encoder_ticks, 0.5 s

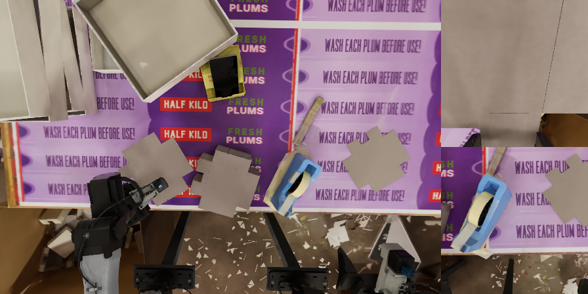R joints -12 77 98 -84 -6 -11, 273 -269 306, 48 1 -88, 1 -100 -1, 92. L joints 8 104 87 -74 -1 65, 330 279 115, -2 1 -100, -84 -54 1, 41. Camera 576 43 846, -14 0 -99, 2 -100 -1
1915,2919,3167,1091,1980,1928,92,2140,3234,3041,1209,2039,2791,41

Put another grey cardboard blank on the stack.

1915,2919,3167,1091,1980,1928,92,1982,3238,3058,1194,2043,2946,31
